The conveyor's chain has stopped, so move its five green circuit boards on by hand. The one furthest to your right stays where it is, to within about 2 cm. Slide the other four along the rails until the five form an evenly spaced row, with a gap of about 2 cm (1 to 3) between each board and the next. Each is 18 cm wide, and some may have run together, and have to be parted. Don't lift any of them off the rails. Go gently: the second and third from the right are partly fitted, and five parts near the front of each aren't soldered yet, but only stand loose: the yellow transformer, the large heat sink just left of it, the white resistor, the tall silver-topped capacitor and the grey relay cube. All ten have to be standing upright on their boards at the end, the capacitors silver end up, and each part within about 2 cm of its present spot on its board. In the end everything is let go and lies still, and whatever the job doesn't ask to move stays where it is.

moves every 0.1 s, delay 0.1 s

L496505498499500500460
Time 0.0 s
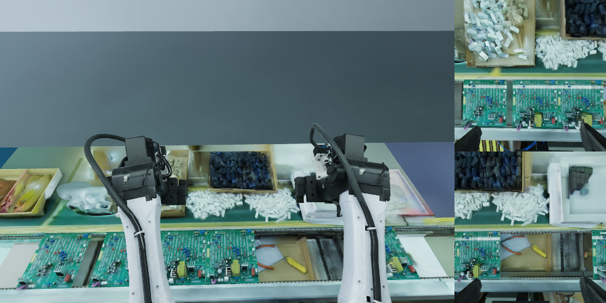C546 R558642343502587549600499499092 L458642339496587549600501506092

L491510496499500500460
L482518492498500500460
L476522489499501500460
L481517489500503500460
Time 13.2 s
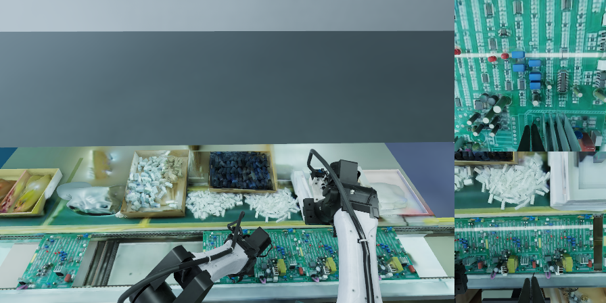C546 R561662336503592540600498498000 L508717317492597524600507505000

R504537482495498499500 L523490505502501494500
R504537483495498499500 L523490505502501494500
R505538483496498499500 L523490505502501494500
R505539483496499499500 L523490505502501494500
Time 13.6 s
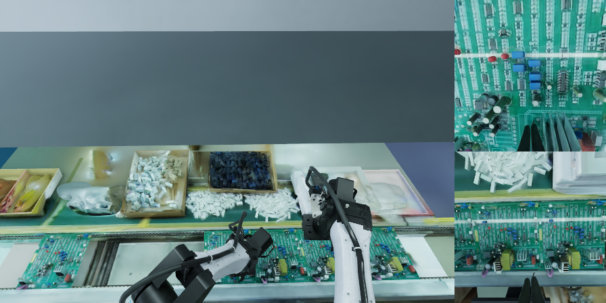C546 R563676331502594534600498498000 L510717317492597524600507505000

R505538483496499498500 L522490505503500494500
R504538484495498498500 L521490505503501494500
R505536485495498498500 L520490505503501494500
R504525489497499498500 L520490505502501495500
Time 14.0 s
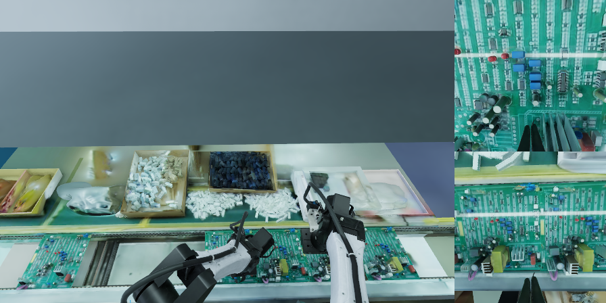C546 R564689326502596529600498499000 L510717317492597524600507505000

R503521492 L519490505502501495500
R503519496 L519490505502501494500
R502519495 L519490505503501494500
R502516495 L519490505503501494500
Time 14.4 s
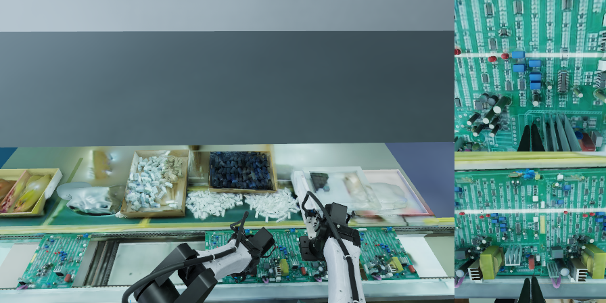C546 R564697324503596527600497500000 L510717317492597524600507505000

R502513496 L519490505503501494500
R502510497 L519490505503501494500
R501509497 L519490505503501494500
R501509497 L517490505502501495500
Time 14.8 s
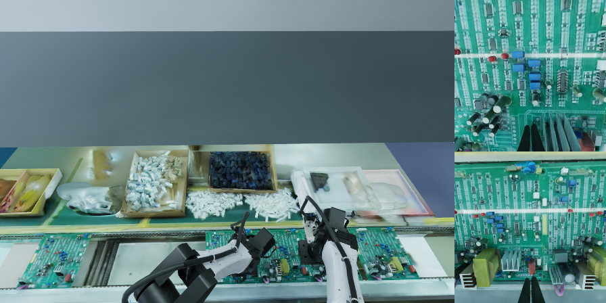C546 R565701323503596527600497500000 L511717317492597524600507505000

R501510497 L512492505502500496500
R502510498 L507494505502499497500
R501508498 L502497503
R501506498 L502497502
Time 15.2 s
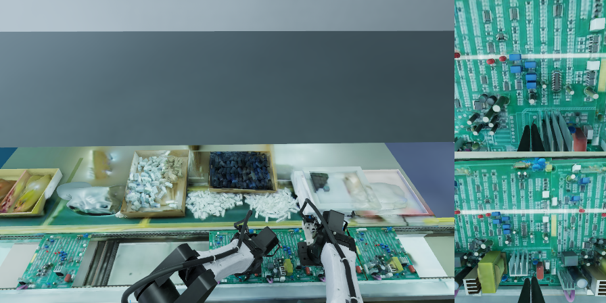C546 R565704323503596528600496500000 L515715317496597525600503504000

R501504498 L502497502
R501504498 L502497503
R501503498 L502497503
R501503498 L502497503
R501503498 L502497503
R501503497 L502497503
R501503498 L502497502
R500503498 L502497502
R500503498 L502497502
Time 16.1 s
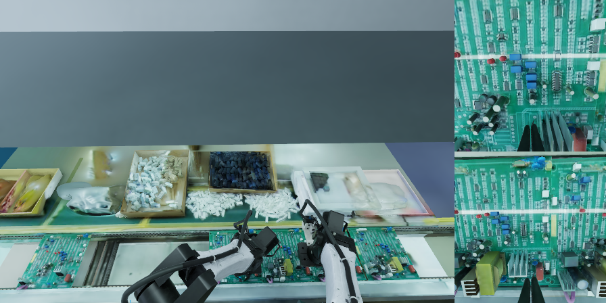C546 R565704323503596528600496500000 L515715317496597525600503504000

R500503498 L501497502
R500502499 L501498501
R501502499
R501502499
R501502499
R501502499
R501502499
R500502499
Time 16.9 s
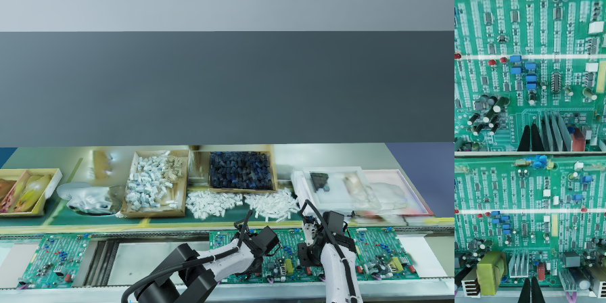C546 R565705323503596528600496500000 L515715318497597525600502505000

hold
hold
hold
hold
hold
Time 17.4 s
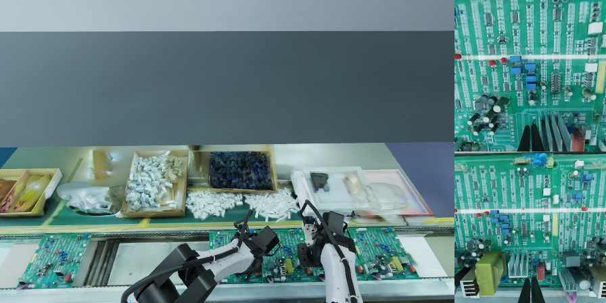C546 R565705322504596527600496500000 L515715318497597526600502505000

hold
hold
R504499499 L494498500
R508499498 L489496500
R511499498 L484487500
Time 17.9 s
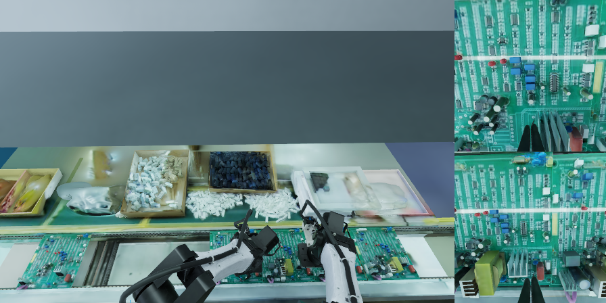C546 R566705322504596527600496499000 L516714318498596527600500505000

R511499499 L479481498498501503500
R509500501 L488475498498501504500
R506501503 L502471499498501503500
R503500503 L506479500499500503500
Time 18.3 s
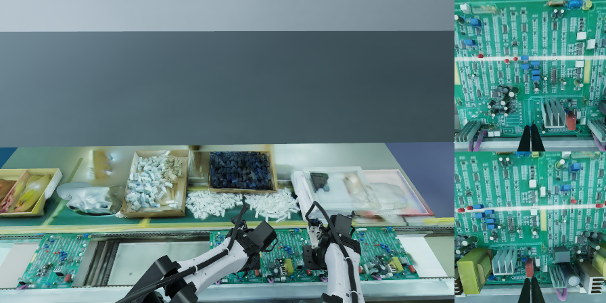C546 R570707321505597526600495498000 L515703318500596527600499504000

R501502502 L516492498499500503500
R499505502 L524504495498499504500
R498505501 L519511495497498506500
R497506500 L511520496497497507500
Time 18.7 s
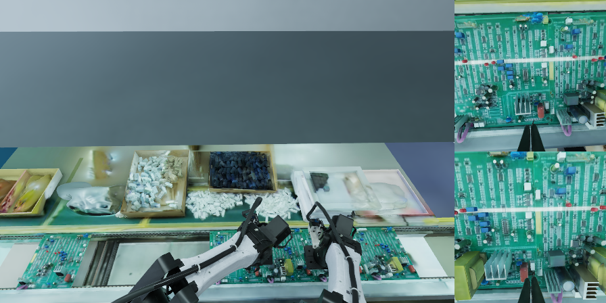C546 R571708321506596526600494499000 L524698319504596528600496502000

R497507501 L506525497498497507500
R497508501 L501532498498498507500
R497509501 L495536499498498507500
R497508501 L485538499498498508500
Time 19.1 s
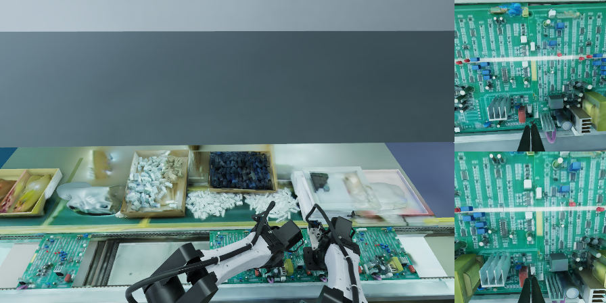C546 R571710321506596526600494499000 L531702319505596528600495503000

R496508500 L475542495497498510500
R494508500 L464537492496499511500
R493508501 L458528492496499511500
R488506501 L453521493497499510500
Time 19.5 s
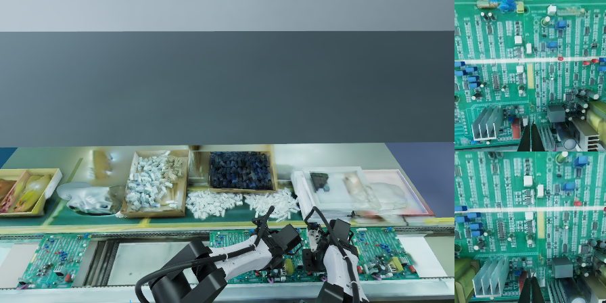C546 R571713321506596526600494499000 L531709319505596528600494503000

R484503501 L451514496498499508500
R483500502 L450512497498500507500
R486498503 L451513496498501507500
R490497502 L457515493497501508500
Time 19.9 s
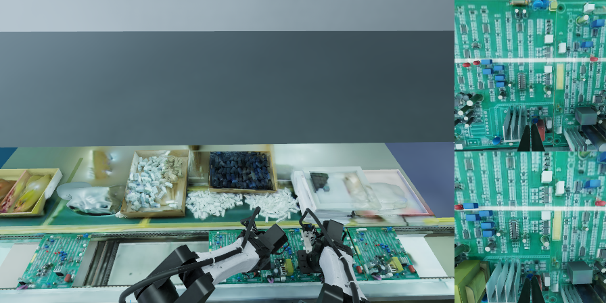C546 R567715321504597525600495501000 L522709319504596529600494505000

R487497502 L462516491496502509500
R483497502 L468516491495502509500
R482497501 L470516491495501508500
R486498500501502502500 L473516490495501508500
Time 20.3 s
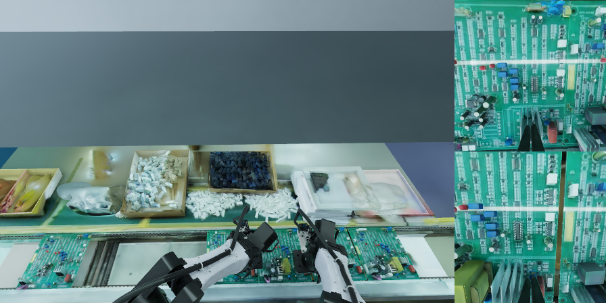C546 R563715321506596526600494501000 L516709320503595530600495504000

R488498500500502502500 L474516489495500507500
R486498499500501503500 L474516489495500507500
R484498499500501504500 L474516489495500507500
R486498499501501504500 L476516489495500507500
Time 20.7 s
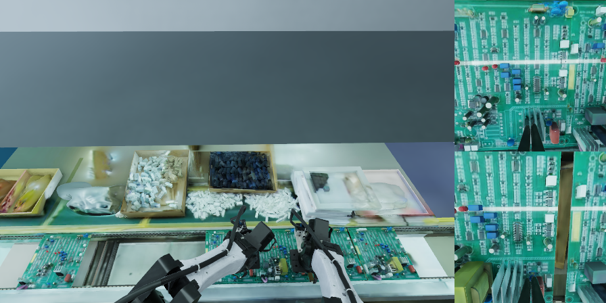C546 R561715321507596526600492501000 L514709320503595530600495504000

R486499499501501504500 L477516489495500507500
R485499499501501504500 L478516489495500507500
R487499499501500504500 L479516489495500507500
R489499499501501504500 L479516489495500507500
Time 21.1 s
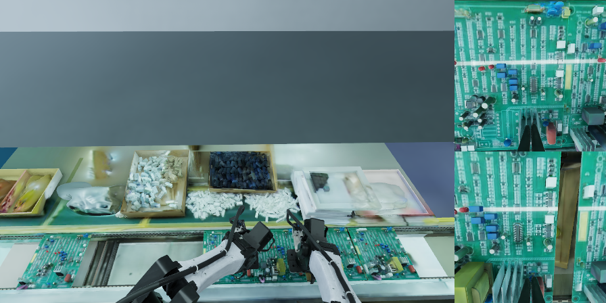C546 R559715321508596526600492500000 L514709320503595530600496504000

R491499499500500504500 L479516489495500507500
R491499499500500504500 L479516489495500507500
R491499499500500504500 L479516489495500507500
R491499499500499504500 L479516489495500507500
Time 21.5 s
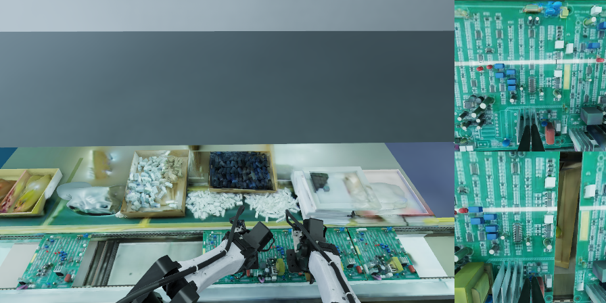C546 R559715321508596526600492499000 L513709320503595530600496504000

R491499499500499504500 L481516490495500507500
R491499499500499504500 L483515490495500507500
R492499499500499504500 L485515491495499507500
R492499499500499504500 L485515491495499507500
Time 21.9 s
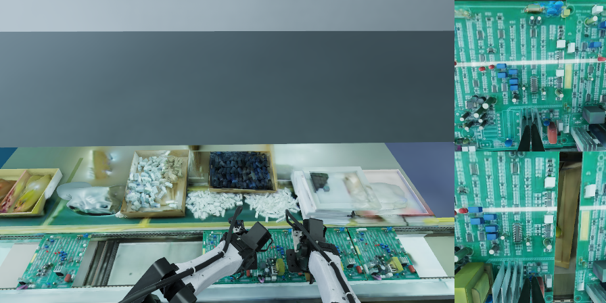C546 R559715321508596526600492499000 L513709320504595531600495503000

R492499499500499504500 L485515491495499507500
R491499499500499504500 L485515491495499506500
R491499499500499504500 L485515491495499506500
R492499500501499504500 L485515491495499507500
R492499500501499504500 L485515491495499507500
R492499499500499504500 L485515491495499507500
R492499499500499504500 L485515491495499507500
R492499500501499504500 L485515491495499507500
R492499500501499504500 L485515491495499507500
R492499499500499504500 L485515491495499507500
R492499500501499504500 L485515491495499507500
R492499500501499504500 L485515491495499507500
R492499499500499504500 L485515491495499507500
R492499500501499504500 L485515491495499507500
R492499500501499504500 L485515491495499507500
R491499499500499504500 L488509493495499507500
R491499499500499504500 L490504494495499507500
R491499500501499504500 L494494495496499507500
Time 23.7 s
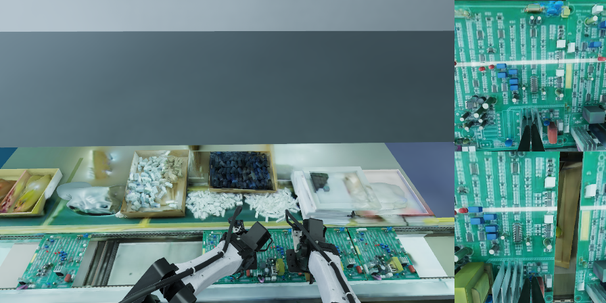C546 R559715321508596526600492499000 L512709319503595530600496503000

R492499500501500504500 L501486499497499505500
R492499500501500504500 L507485504
R492499500501499503500 L517482510503499498500
R492499500501499503500 L521484508504498498500
